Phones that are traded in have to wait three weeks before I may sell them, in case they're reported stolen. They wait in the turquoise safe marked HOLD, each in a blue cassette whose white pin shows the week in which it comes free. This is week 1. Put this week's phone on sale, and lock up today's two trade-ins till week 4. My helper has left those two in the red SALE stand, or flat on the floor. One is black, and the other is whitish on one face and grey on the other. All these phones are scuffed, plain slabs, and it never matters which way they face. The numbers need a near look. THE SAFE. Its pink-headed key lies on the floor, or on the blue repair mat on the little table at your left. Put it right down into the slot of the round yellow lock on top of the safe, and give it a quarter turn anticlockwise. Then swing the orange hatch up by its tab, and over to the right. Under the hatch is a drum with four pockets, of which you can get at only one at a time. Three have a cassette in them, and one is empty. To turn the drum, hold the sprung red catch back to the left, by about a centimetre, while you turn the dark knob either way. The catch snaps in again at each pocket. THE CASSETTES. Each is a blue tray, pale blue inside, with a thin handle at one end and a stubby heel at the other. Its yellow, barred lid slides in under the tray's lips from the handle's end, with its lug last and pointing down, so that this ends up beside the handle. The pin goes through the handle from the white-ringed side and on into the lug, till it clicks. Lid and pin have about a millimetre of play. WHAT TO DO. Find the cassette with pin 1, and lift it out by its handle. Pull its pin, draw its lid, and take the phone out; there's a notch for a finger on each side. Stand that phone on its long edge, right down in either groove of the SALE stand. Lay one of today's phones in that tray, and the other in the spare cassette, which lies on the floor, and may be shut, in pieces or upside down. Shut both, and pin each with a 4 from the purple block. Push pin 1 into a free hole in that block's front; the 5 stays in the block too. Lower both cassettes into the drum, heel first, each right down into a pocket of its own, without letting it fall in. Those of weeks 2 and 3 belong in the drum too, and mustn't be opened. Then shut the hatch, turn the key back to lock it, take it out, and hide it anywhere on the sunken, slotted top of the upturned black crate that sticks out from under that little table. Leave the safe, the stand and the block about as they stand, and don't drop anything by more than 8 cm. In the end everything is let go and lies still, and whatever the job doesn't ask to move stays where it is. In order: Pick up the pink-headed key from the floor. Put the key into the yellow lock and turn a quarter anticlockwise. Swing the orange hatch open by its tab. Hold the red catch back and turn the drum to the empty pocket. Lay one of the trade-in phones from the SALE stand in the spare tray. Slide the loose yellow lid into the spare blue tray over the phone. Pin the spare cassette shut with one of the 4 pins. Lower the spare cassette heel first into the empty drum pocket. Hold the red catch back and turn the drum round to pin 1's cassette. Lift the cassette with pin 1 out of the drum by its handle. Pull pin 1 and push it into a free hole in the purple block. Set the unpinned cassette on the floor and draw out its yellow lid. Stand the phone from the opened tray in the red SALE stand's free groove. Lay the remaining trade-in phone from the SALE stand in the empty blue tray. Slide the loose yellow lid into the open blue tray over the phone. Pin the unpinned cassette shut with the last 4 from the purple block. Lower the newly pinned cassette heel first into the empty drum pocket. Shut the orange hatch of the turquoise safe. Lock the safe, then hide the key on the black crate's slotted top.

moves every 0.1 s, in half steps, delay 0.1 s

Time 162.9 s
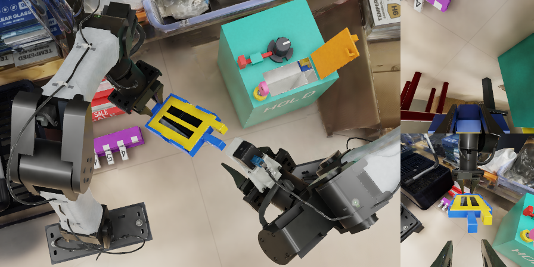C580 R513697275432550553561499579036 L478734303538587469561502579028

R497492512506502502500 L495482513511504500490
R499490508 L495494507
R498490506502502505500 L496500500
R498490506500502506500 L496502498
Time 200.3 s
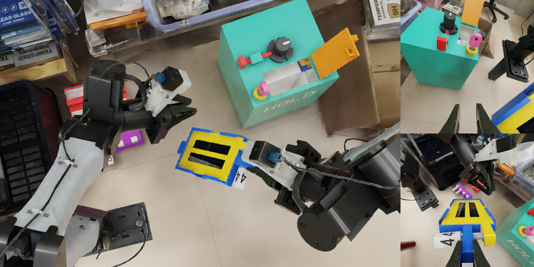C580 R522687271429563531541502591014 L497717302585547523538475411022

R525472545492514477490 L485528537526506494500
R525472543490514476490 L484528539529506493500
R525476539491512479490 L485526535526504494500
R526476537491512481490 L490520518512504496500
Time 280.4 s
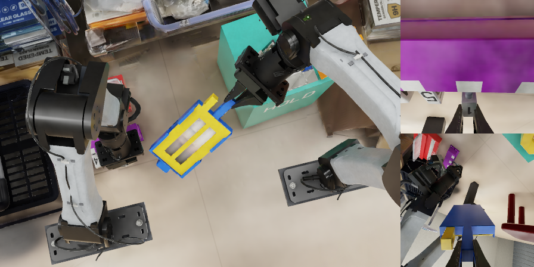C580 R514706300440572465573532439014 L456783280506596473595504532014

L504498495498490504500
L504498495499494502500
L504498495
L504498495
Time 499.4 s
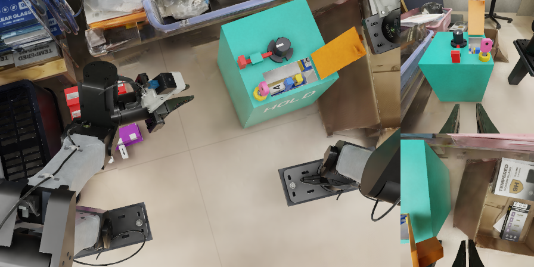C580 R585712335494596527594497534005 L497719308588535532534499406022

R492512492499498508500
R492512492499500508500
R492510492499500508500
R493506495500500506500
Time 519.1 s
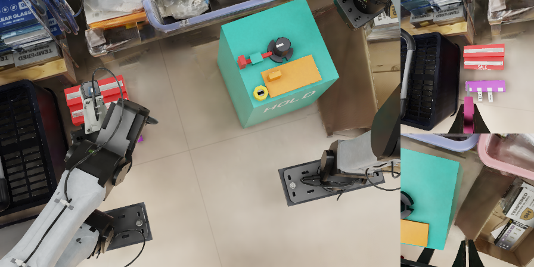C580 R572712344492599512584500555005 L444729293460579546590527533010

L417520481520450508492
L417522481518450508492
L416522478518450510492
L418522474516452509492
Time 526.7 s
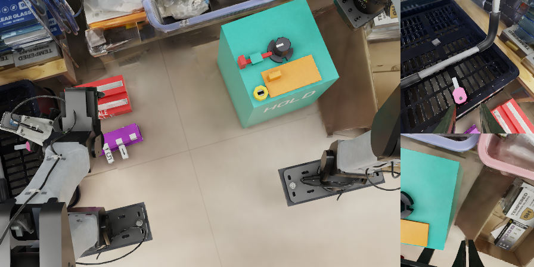C580 R572712344492599512584500555005 L413737291424562519525500597030

hold
hold
hold
hold
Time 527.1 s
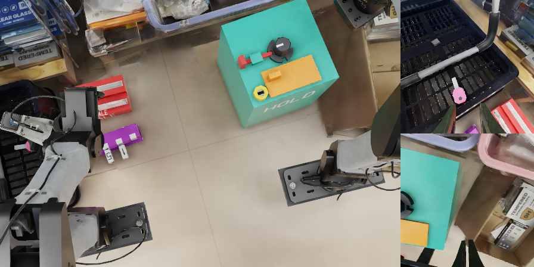C580 R572712344492599512584500555005 L413737291424562520525500597030

hold
hold
hold
hold
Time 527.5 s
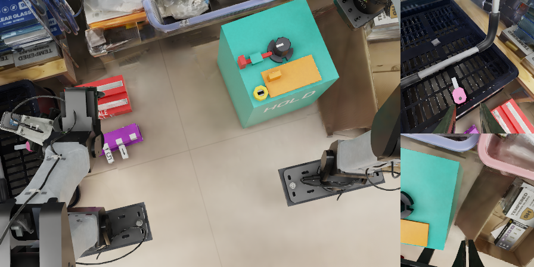C580 R572712344492599512584500555005 L413737291424562520525500597030

done
